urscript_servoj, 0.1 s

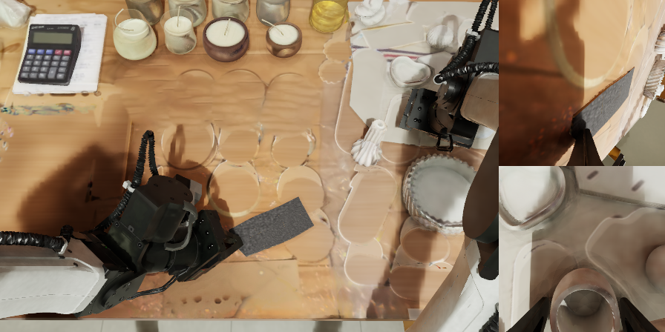R joints -21 117 72 -16 0 0, 441 -386 21, 45 -17 -88, -36 -93 0, 68. L joints -40 95 23 25 20 -70, 222 -40 12, 28 -68 -68, 26 -63 73, 0. Camera 34 -65 626, 47 0 -88, 0 -100 0
servoj([-0.3593, 2.0502, 1.2545, -0.2809, -0.0006, 0.0066]) # right
rq_move(70) # right
servoj([-0.6957, 1.6594, 0.4068, 0.4431, 0.3554, -1.2284]) # left
rq_move(255) # left

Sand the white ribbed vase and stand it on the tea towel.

servoj([-0.3421, 1.7891, 1.2167, -0.4955, -0.0133, -0.0138]) # right
rq_move(67) # right
servoj([-0.6975, 1.6697, 0.4063, 0.3939, 0.3434, -1.2321]) # left
rq_move(254) # left
